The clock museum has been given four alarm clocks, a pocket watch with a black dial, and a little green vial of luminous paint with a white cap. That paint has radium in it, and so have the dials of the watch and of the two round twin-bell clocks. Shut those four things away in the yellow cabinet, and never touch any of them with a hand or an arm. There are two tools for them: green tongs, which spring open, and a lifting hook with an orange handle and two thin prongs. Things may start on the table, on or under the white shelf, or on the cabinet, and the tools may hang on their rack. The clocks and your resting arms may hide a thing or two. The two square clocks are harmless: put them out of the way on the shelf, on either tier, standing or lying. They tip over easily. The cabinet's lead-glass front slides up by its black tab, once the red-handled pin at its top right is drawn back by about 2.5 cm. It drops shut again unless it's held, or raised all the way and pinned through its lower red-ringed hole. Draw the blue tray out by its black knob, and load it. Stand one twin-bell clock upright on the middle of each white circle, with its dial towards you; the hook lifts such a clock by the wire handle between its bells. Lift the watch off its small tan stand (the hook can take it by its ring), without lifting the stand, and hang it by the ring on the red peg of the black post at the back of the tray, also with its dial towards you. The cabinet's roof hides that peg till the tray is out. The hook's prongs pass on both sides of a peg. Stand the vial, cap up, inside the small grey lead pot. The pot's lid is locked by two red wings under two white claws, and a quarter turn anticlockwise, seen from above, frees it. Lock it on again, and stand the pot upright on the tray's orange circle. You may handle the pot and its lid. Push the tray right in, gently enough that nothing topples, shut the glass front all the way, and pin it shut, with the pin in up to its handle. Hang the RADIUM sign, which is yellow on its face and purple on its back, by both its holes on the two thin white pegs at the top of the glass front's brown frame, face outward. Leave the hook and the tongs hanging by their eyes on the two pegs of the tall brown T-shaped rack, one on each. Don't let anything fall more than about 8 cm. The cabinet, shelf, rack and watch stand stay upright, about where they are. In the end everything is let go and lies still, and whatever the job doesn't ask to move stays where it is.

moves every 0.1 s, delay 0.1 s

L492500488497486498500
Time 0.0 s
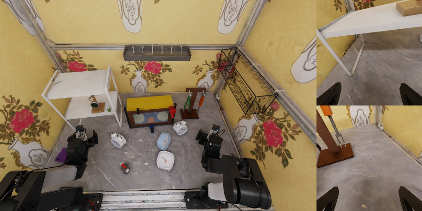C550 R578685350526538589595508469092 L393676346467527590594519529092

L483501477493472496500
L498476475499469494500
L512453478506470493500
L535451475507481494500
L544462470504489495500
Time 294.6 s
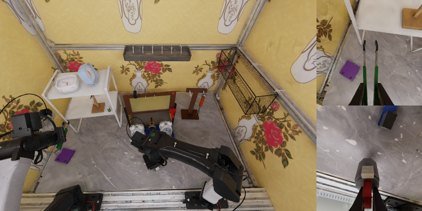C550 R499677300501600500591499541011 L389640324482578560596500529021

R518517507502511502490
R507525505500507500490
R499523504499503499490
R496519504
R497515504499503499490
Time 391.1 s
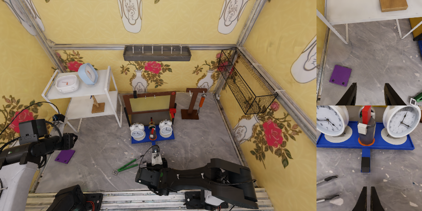C550 R497688314492559581599497513005 L397649323499579562600499503044

R498494502
R498494502
R498494502
R498494502
R498494502
R498495502
R498496502
R499498501
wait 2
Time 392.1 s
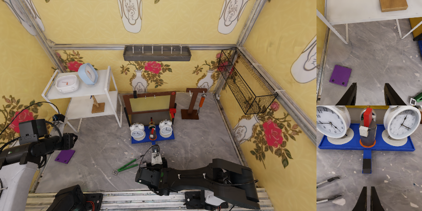C550 R496687314490558581599498513005 L397649323499579562600499503044

R496501504501500502500
R491504507501500504500
R491508510501500505500
R491513511500500504500
R494517511
R493517511
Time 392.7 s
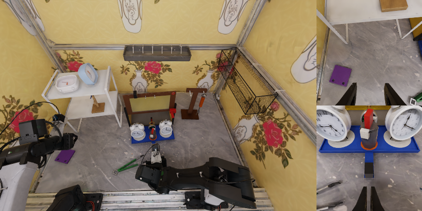C550 R495689317489557582599502512005 L397649323499579562600499503044

R495515511499499500500
R495513511
R492506511500499501500
R488501512500499502500
R488499512
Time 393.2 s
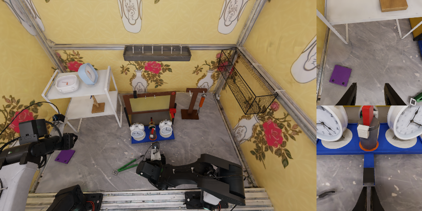C550 R494693322489557581599502512005 L397649323499579562600499503044

R488498513
R488497515501498503500
R487497518501498503500
R487497521501498503500
R486496522501498503500
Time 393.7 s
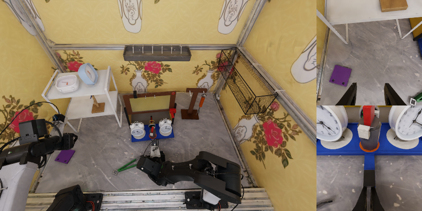C550 R494693326489558581599502512005 L397649323499579562600499503044

R486496525501498503500
R486496526501498503500
R486496528502499503500
R486496528502499503500
R486496528502498503500
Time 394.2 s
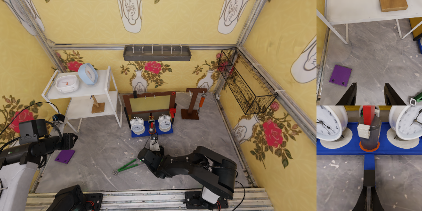C550 R493694334489558581599501512005 L397649323499579562600499503044

R487496529502498503500
R487495529502498503500
R487495529502499503500
R487496529502499503500
R488496529502499503500
